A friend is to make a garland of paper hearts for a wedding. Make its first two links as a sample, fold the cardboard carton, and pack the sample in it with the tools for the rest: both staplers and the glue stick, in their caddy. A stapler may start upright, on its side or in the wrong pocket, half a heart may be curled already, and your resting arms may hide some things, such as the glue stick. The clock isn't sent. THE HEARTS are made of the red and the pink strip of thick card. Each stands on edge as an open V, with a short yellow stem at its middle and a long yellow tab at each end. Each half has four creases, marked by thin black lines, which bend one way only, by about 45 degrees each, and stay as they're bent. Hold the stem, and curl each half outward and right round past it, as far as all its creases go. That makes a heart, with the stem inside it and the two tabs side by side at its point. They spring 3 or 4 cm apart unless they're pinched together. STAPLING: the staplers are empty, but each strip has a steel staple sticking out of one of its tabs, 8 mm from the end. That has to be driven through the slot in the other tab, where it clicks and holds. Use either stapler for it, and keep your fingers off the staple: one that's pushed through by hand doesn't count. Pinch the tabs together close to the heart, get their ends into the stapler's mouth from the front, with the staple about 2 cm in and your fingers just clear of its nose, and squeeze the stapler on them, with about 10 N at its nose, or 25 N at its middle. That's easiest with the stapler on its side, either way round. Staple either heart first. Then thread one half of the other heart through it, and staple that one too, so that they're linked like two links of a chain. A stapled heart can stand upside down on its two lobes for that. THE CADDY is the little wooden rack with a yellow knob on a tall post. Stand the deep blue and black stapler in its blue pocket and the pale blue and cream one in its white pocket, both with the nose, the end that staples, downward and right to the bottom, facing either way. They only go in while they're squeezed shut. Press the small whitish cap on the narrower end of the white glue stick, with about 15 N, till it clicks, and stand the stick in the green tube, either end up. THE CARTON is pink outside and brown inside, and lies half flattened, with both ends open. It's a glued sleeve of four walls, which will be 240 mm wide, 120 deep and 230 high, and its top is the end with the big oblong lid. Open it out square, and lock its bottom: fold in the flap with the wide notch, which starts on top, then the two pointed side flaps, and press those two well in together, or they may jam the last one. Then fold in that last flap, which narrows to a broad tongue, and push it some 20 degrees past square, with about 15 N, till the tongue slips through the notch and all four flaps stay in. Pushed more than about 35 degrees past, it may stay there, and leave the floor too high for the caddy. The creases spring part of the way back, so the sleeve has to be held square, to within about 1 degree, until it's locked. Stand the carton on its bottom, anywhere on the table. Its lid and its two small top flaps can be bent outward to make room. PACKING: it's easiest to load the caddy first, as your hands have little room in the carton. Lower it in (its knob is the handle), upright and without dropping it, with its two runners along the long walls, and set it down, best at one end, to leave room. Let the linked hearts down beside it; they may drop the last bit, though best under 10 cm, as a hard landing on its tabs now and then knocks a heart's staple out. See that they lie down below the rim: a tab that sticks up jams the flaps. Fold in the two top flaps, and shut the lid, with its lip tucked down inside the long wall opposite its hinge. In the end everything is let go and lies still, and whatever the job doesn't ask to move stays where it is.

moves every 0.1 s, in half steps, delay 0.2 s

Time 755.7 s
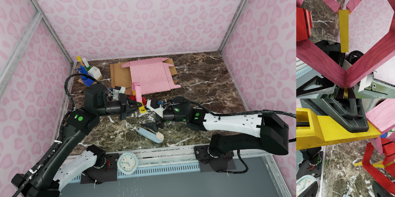C559 R487670322405529510513507599088 L488648329589534529526408529003

R571606494487566437500 L479542534472476548498
R570620506497560438500 L479538532474478548498
R556620523502546452500 L477544532474478550498
R542606528505534466500 L473550530473478552498
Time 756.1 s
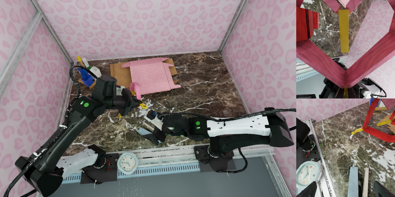C559 R494683314423558527539510591091 L487655336575558531540422548003

R518580528505522486500 L472552528473480554498
R500568522504514496500 L470550525473482556498
R482552521502510504500 L468548525475484558498
R474540522501508508500 L466548523475484560498
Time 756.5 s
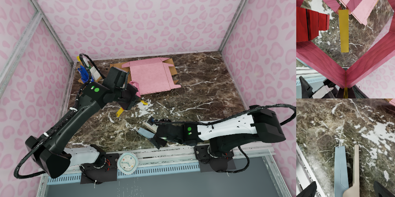C559 R500701316441572537552499585091 L486661343556578529552440561003

R472532522501506510500 L462548519477486562498
R474530522501506510500 L460548517476486564498
R480524518501504508500 L457548514478490566498
R483516515501502508500 L453546514478492566498
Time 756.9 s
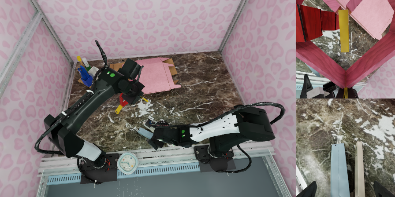C559 R498709317443572539554498584091 L485667350532592524561461569003

R489508511501502506500 L451540506481494559498
R493504509 L450530498484494551498
R497504508 L450526480484496541498
R499504506 L453526468483498533498
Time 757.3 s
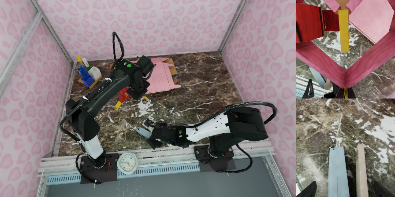C559 R495711318441571539555499584091 L484673356507598518566482573003

R501506506 L459520466484498525498
R501506506 L465518469484500521498
R501506506 L466518471486500519498
R501506506 L468518473486500519498
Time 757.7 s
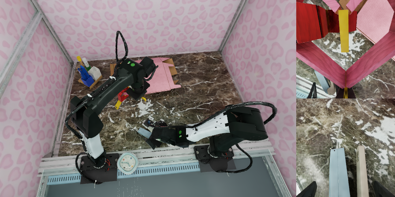C559 R495711318441570540555499584091 L482675356499599516566488574003

R501506506 L470518473486500519498
R501506506 L470516473486500517498
R504504504 L470516473486500517498
L472516474486500517498
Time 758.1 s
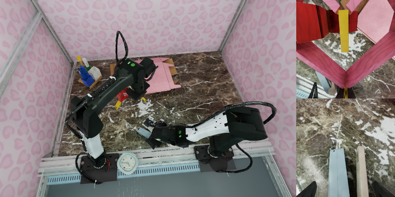C559 R495711319441570540555499583091 L481675355498599516566489574003

L472516474486500517498
L472516474486500517498
L472516474486500517498
L472516474486500517498
L474516476488500517498
L479512482491500513498
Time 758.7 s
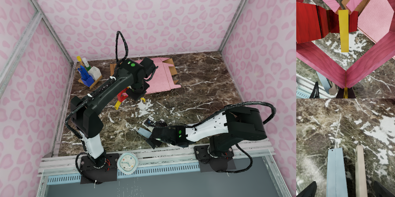C559 R495712319441570540555499583091 L481675355497599515566491574003

L487506489493500507498
L491502493
L493500493
L492500495
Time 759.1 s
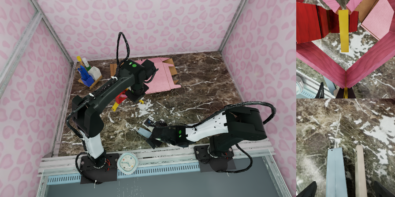C559 R495712319441570540555499583091 L479677353492599511567497574003

L492500495
L492500495
L492500495
L494500495
L494500495
L492500495
L492500495
L492500495
L494500495
R500502500500500502485 L494500495
R500506502500498502485 L494500497
R500510502500498500486 L494500497
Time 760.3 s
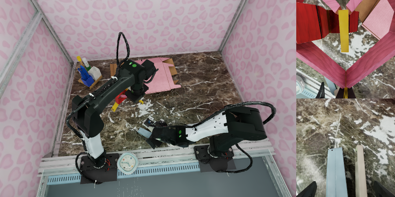C559 R495712319441570540555499583087 L478677353492599511567498574003

R498510502500498500494 L496500498
R496508500500498500485 L496500498
R498510498500498498488 L494500497
R500510498500498498493 L496500498
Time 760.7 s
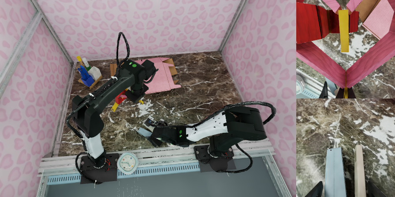C559 R495712320440570540555500584068 L478677352491599511567498574003

R500510500 L494500497
R500510498 L496500498
R500510498 L494500497
R502510500 L496500498
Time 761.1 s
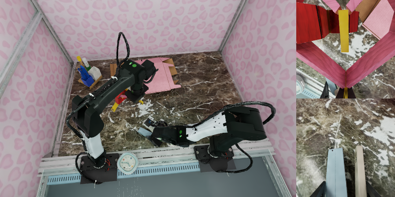C559 R495712320439569539555500584060 L478677352491599511567498574003

R502510500 L496500498
R500510498 L496500498
R502510498 L496500498
R502510498 L496500498
R502510500 L496500500
R502510498
R502510498
R502510498
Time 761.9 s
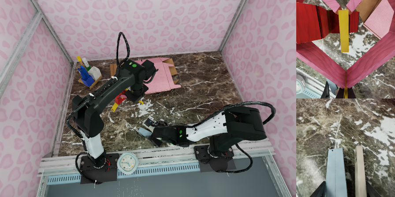C559 R495712320439569539554500584060 L478677352491599510567499574003

R502510498
R502510498
R502510498
R502510498
R502510498
R502510498
R504510498
R504510498
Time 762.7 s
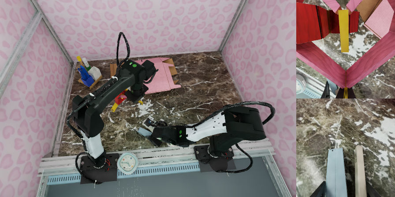C559 R495712320439569540554500584060 L478677352491599510567499574003

R506510499
R506510499
R506510499
R506510499
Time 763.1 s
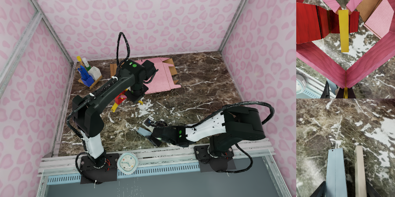C559 R494712320439568540554500584060 L478677352491599510567499574003

R496480500500500502500 L498504498504498496498
R486452501499500508500 L496512496506498495498
R478432502501500512500 L495516494509496493498
R494440503501502510500 L496524498509496491498
R506452505501502508500 L500532502511494489498
R513458509503504510500 L501546506509494491498
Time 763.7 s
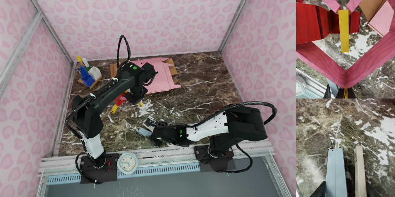C559 R495711320439569539554500584060 L477681351490599509567500574003

R517462512505506510500 L503556508507494491498
R521466516507508513500 L507564507505494492498
R520464520507510513500 L512570503503494494498
R512464519507510513500 L514550503503494494498
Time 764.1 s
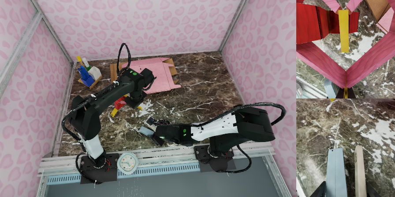C559 R498708320438568539554501584060 L476689350490599509566500575003

R510462523509510515500 L518544502503496494498
R514462523509512517500 L518542496503496494498
R520462526511512517500 L525542484501496494498
R518456528512512521500 L532540477
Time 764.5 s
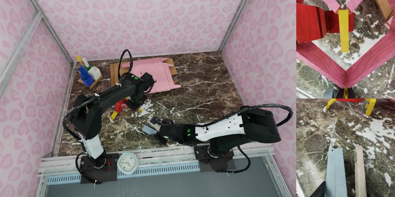C559 R502707321438567541556500583060 L476696350490599509564499577003

R504456524510510519500 L528528482
R498458520510510519500 L525526484
R492458517509508517500 L521524484
R492458517509508517500 L522526480
